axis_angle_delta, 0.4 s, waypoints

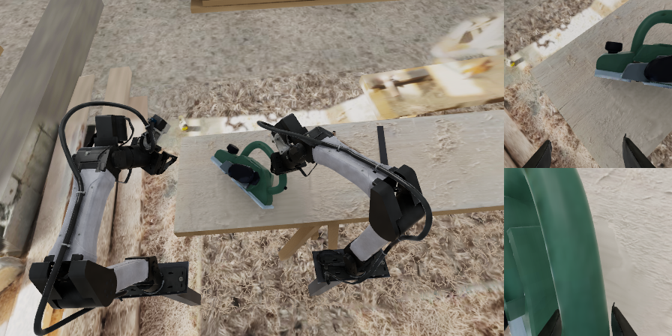R 303 -106 127, 24 30 -92, 31 -93 -22, 38. L 310 230 246, 51 -45 -74, -64 -77 2, 57. Camera -152 -4 932, 50 -2 -87, -7 -100 -2

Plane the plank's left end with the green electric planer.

right position: 2.2 -2.4 -2.3; rotation: 0.52 0.85 -0.01 17.1; gripper: 2.8
left position: -0.6 0.0 -0.3; rotation: -0.23 0.94 0.26 1.7; gripper: 5.8
